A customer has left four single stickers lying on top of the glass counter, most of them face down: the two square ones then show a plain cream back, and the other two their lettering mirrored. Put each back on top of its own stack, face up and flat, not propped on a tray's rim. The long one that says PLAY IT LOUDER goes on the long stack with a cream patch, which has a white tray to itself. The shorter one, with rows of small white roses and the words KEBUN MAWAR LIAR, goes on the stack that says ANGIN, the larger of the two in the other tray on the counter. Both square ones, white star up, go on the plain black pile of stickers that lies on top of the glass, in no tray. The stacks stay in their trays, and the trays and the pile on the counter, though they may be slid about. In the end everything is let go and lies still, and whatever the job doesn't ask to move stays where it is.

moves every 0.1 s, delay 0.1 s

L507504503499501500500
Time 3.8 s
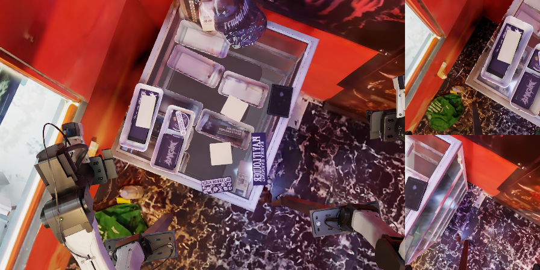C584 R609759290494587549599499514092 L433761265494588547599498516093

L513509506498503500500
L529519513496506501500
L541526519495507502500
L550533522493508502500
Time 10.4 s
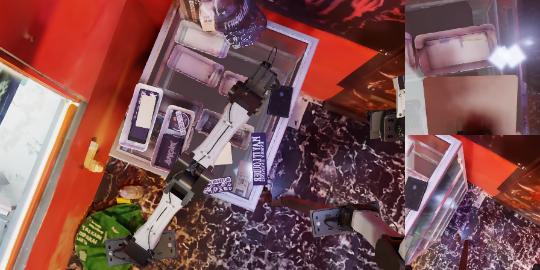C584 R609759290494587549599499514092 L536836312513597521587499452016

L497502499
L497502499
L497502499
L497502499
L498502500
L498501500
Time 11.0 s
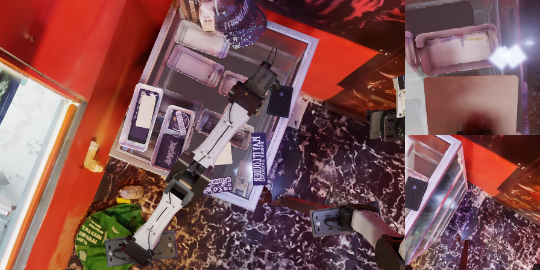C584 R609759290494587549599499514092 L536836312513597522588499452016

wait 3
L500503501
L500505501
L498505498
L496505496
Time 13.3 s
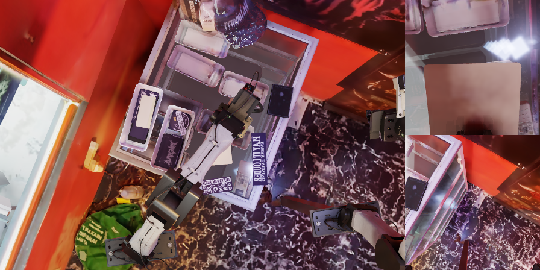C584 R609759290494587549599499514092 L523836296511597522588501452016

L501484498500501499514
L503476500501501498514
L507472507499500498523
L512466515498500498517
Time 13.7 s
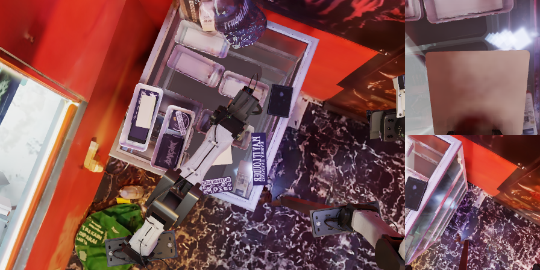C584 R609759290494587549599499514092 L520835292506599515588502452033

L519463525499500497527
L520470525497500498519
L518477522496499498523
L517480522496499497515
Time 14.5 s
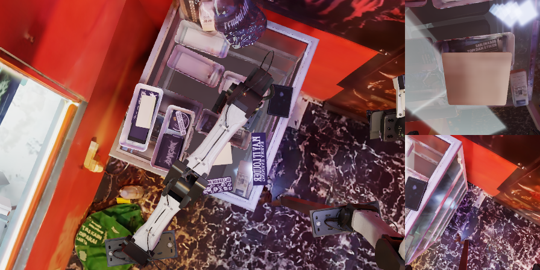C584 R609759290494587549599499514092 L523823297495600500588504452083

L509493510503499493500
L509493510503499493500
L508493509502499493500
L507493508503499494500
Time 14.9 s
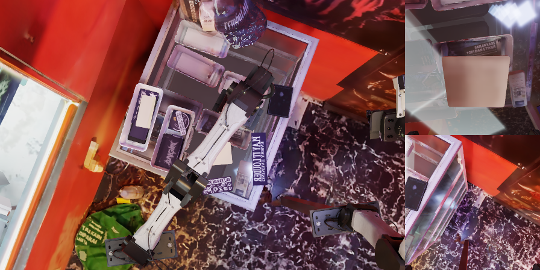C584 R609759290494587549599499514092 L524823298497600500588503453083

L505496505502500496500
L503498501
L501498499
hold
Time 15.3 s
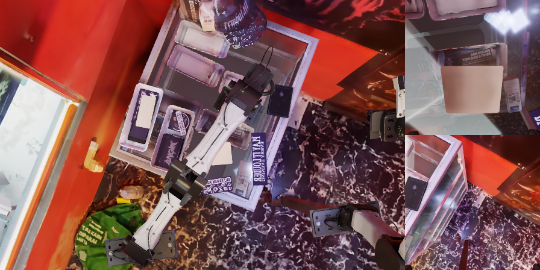C584 R609759290494587549599499514092 L526822299501600502588500453083

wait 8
L500501501
L500505501499500501500
L500508502
L500510503498500501500
L500517503497500502500
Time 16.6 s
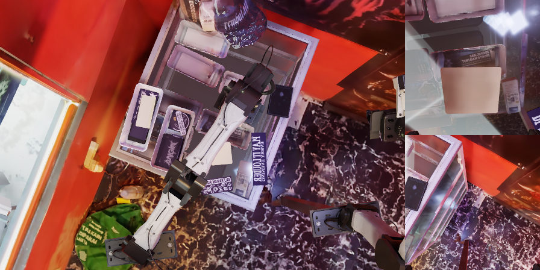C584 R609759290494587549599499514092 L526821300502600502588499453083

L499523503496500503500
L499525503496500503500
L499525503497500502500
L499522502
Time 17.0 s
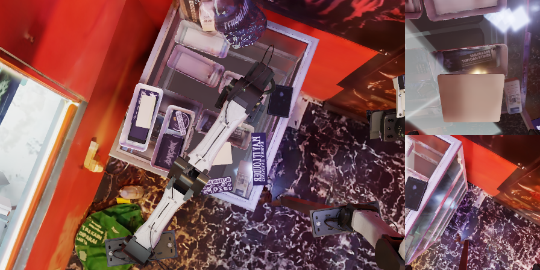C584 R609759290494587549599499514092 L526826300500600500588500453083

L497520500
L496516498498500502500
L498506500
L499501502
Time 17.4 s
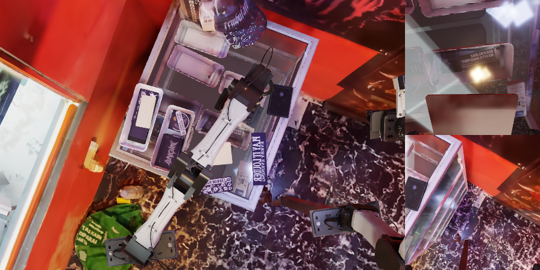C584 R609759290494587549599499514092 L526834300498600497588500453083

L498500501
L499496501
L499497502
L498499501
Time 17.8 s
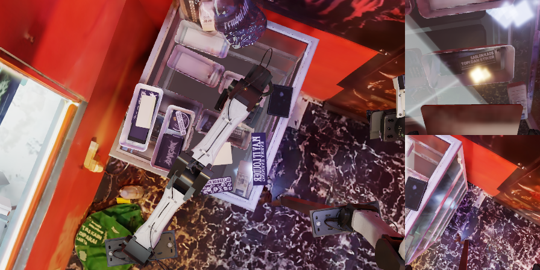C584 R609759290494587549599499514092 L526836300498600497588500453083

L498501501
L498502500
L497504499
L497504499
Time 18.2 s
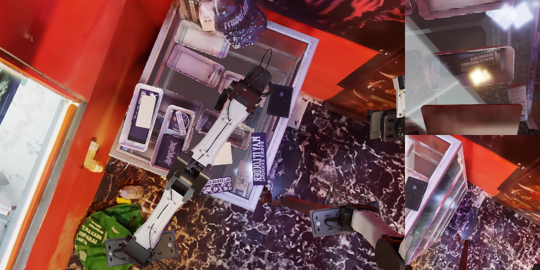C584 R609759290494587549599499514092 L526836300499600498588500453083

L497504499
L497503499
L497504499
L497504499
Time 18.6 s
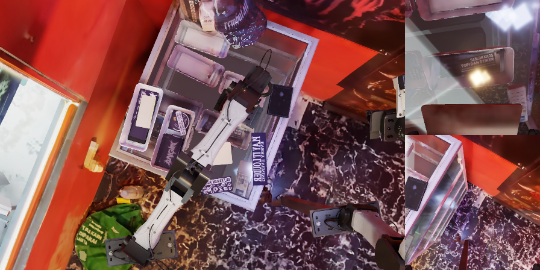C584 R609759290494587549599499514092 L526836300499600499588500453083

L497503499
L497503499
L498503500
L498503500
L498503499
L499503500
L499503499
L499503500
L499503500
L499503500
L499503500
L499503500
L499502500
L500502501
L500502500
L500502501499500500495
L500503501499500500495
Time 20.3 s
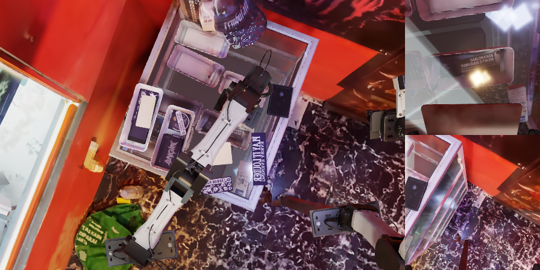C584 R609759290494587549599499514092 L526836300499600499588500453082

L500502500500500500495
L501502500500500500495
L500503498499500500495
L501502498499500500495
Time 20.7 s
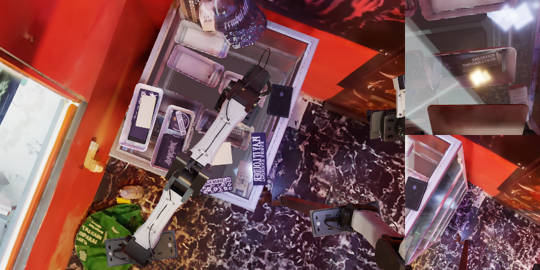C584 R609759290494587549599499514092 L525836301499600498589500454074

L502502497499500500495
L502502497499500500495
L502502497499500500495
L502502498500501500495
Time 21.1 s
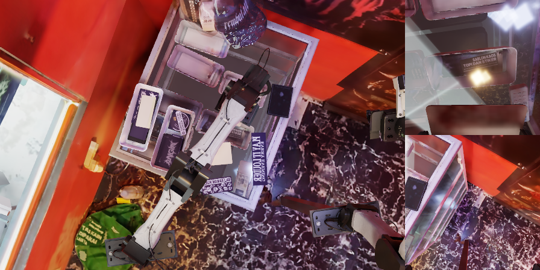C584 R609759290494587549599499514092 L525836301499600498589500454067

L502502497500501500495
L502502497499501500495
L501502497499500500495
L502502498500500500509
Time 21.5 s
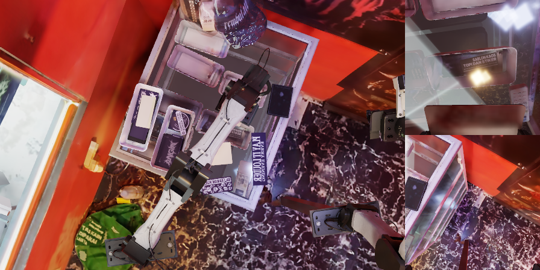C584 R609759290494587549599499514092 L525836301499600498589500454065

L502502497
R493502499502497502500 L502493497499497498500
R487504499504494504500 L501484497498493496500
R468511495508487509500 L502475496495484491500
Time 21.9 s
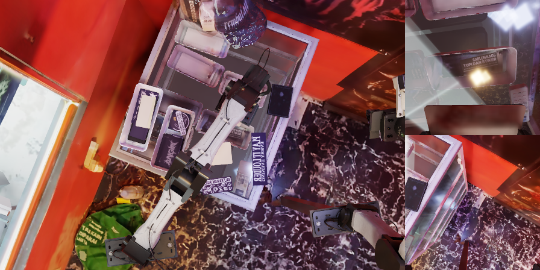C584 R609760290494587549599499514092 L525836301499600498589500454065

R452514491513480514500 L503466497494476486500
R436517486515474518500 L505457501494470482500
R429519484515471520500 L506449500494467480500
R424522482514469520500 L505442498493465480500
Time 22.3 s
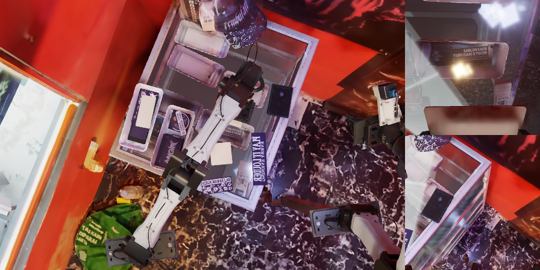C584 R595765290474575560594506533092 L523835299507599489596490474065

R424525481513469521500 L507435496494465479500
R425525479512470521495 L508431496494466479500
R428525478511471521495 L508431495493467479500
R432524477510471520495 L506434495491467479500
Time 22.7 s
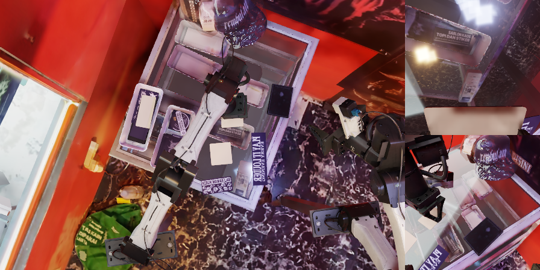C584 R571772288441552561576511564089 L522827297525595482597477509065

R437525477508471519500 L505437493490467479500
R443524478508471518500 L504438492488468479500
R446525480507470517500 L504437490487469479500
R454525480507470516500 L503437490486470479500
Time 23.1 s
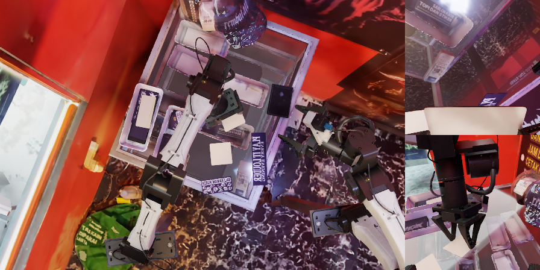C584 R551776286415524548550507586086 L521818295544588480584468543065

R459523480506469515500 L502438488485471479500
R471520481503473511500 L501439487484472479500
R480517483500476508500 L501440487483473479500
R482511485498484504500 L500442486481474478500
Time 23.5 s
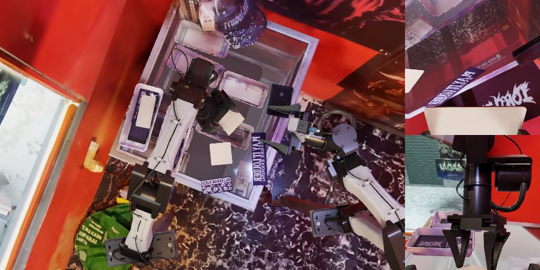C584 R538780285403502524524497597086 L519811292562576481562468571065

R479509489496490501500 L500443485480476478500
R479503492497494500500 L499444484478477478500
R481498499 L499445484477479478500
R484494502 L498446483476481478500
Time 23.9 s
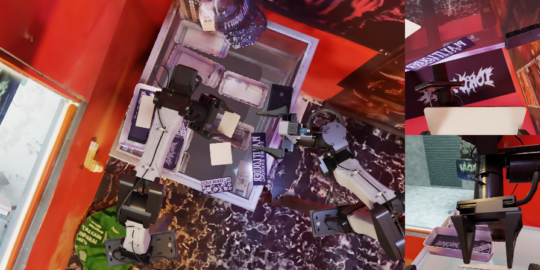C584 R532784281401502512512500599086 L517804288577561483537479591065

R487495504 L497447483476482477500
R491495505 L498451486480486480500
R494495505 L499454487483489483500
R496495504 L501458490491494487500
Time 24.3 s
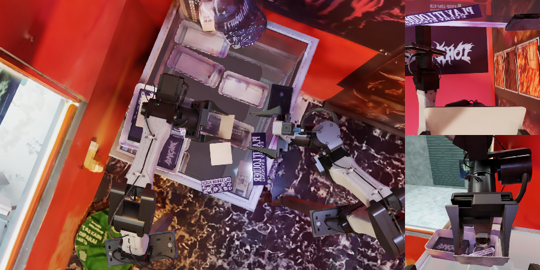C584 R529784281401502511511501599086 L515799285589544485517498599065

R496495503 L502462492496497491500
R496495503 L502465494501498493500
R497495503 L501467495503499494500
R498496503 L501467495504499495500
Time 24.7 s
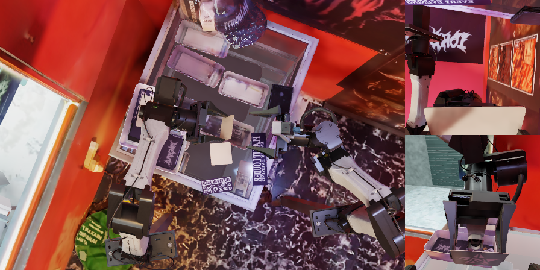C584 R529783281401501512512500599086 L515797284591539485513507599065

R499498502 L501468495505500495500
L500472496505500495500
L500481497503500497500
L500490499
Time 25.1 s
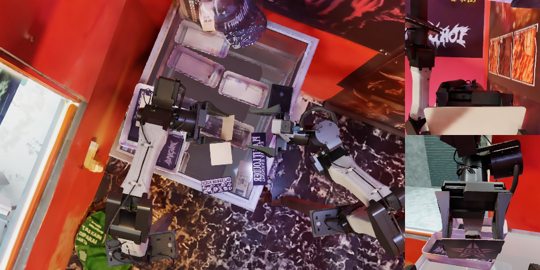C584 R528783282401501512512500599086 L516791283593535487513503599065

L500497500
hold
hold
R491501501
R483503501
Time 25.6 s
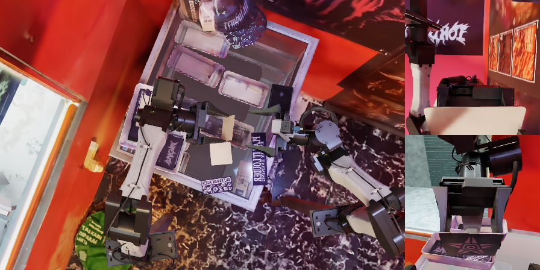C584 R528783282401501512512500599086 L516790283593535487513503599065

R478504502
R478505504
R482503505
R485503505
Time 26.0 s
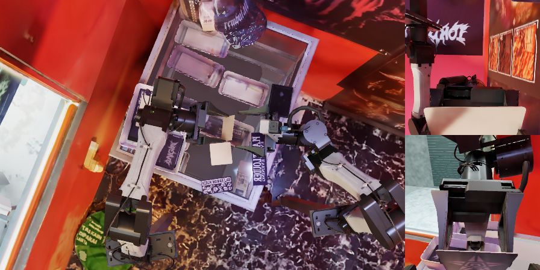C584 R521784282401501510510500599086 L516790283593535487513503599065

R490502505
R492501504
R496501503
R499501501
